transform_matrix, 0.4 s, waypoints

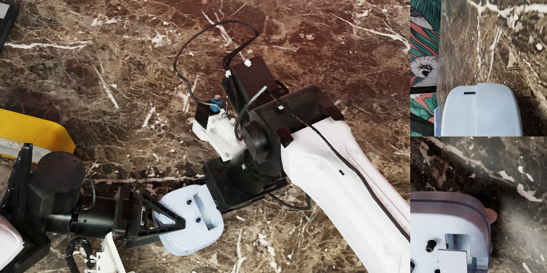R 253 -2 71, -28 32 -90, 58 -70 -43, 1. L 199 56 44, 16 -93 -33, -23 29 -93, 38. Camera 124 -13 754, 30 8 -95, 25 -97 0
right matrix: 0.768 0.576 -0.279 0.253 0.641 -0.697 0.323 -0.002 -0.008 -0.427 -0.904 0.071; gripper: 0.001
left matrix: -0.961 -0.226 0.158 0.199 -0.221 0.287 -0.932 0.056 0.165 -0.931 -0.326 0.044; gripper: 0.038

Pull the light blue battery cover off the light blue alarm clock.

right matrix: 0.769 0.639 0.020 0.264 0.640 -0.768 -0.032 -0.084 -0.006 0.037 -0.999 0.068; gripper: 0.000
left matrix: -0.954 -0.255 0.157 0.198 -0.233 0.303 -0.924 0.058 0.188 -0.918 -0.349 0.038; gripper: 0.022
